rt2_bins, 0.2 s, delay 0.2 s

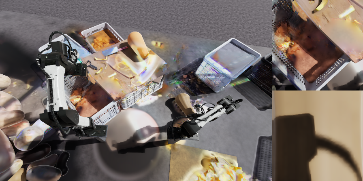R 233 -520 74, 41 43 -81, 29 -90 -33, 89. L 274 356 656, 44 0 -90, 1 -100 0, 94. Camera -193 -1 1268, 50 2 -87, 3 -100 0

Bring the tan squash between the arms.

0 131 145 134 121 138 103 123 128 128 128 128 128 128 0
